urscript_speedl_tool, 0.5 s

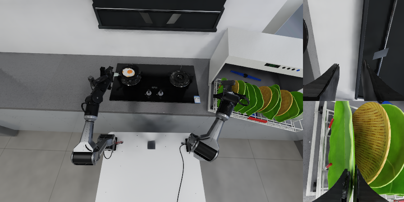R 475 653 404, 50 69 53, 87 -41 -28, 4. L -232 563 512, 20 13 97, 2 -99 13, 30. Camera 865, 1 88 48, 100 -1 0

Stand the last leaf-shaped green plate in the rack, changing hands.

speedl(in_tool([0.000, 0.000, 0.000, -0.01, -0.01, 0.00]), a=5) # right
rq_move(179) # right
speedl(in_tool([0.000, 0.000, 0.000, 0.00, 0.00, 0.00]), a=5) # left
rq_move(179) # left
